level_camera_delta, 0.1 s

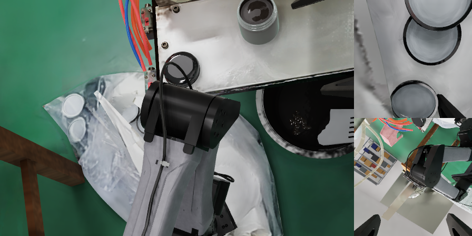R 31 459 219, -92 40 1, 25 60 -76, 90. L -191 991 110, -10 97 23, 92 0 40, 64. Camera 1013, -24 92 31, 97 25 0

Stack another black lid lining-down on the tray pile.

R500500500500500500501 L500500500500500500487
